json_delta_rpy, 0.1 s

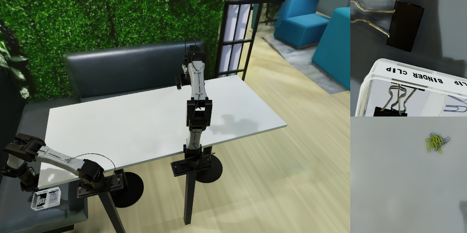R 267 -278 301, 45 -1 -89, -3 -100 -1, 92. L 204 623 -211, 1 -4 -100, 31 -95 4, 17. Camera -618 23 963, 71 -19 -68, -25 -97 0

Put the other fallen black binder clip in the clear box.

{"left": {"position": {"x": 5.0, "y": -0.5, "z": -1.4}, "rotation": {"roll": 0.1, "pitch": 0.3, "yaw": 8.2}, "grip": 0.44}}
